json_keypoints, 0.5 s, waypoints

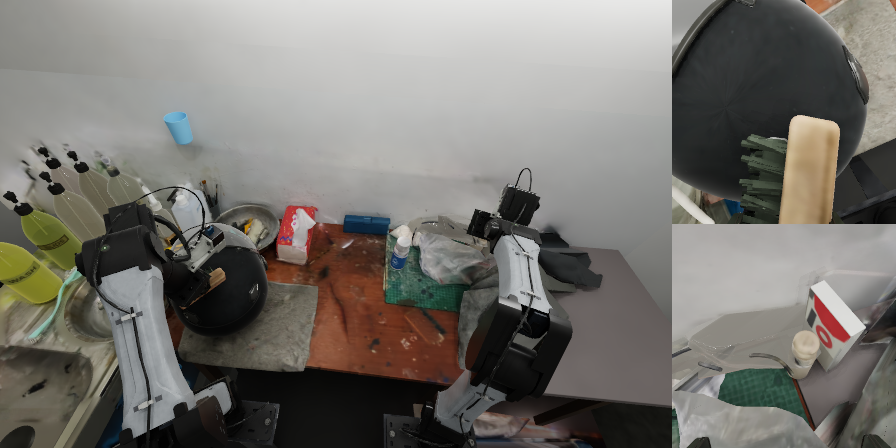R 463 -396 246, 73 -27 -63, -34 -94 1, 72. L 187 296 289, 40 -5 -91, -45 -88 -15, 39. Camera -119 0 837, 68 3 -73, 8 -100 3
{"right": {"points": [375.6, -363.1, 321.7, 478.7, -352.5, 245.7, 447.4, -438.8, 246.7]}, "left": {"points": [139.0, 301.7, 398.9, 174.2, 270.3, 284.7, 200.4, 322.1, 293.7]}}

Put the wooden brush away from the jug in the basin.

{"right": {"points": [375.5, -363.1, 321.6, 478.7, -352.2, 245.6, 447.2, -439.1, 246.6]}, "left": {"points": [140.7, 419.7, 397.6, 175.4, 419.8, 282.3, 173.7, 439.7, 283.6]}}
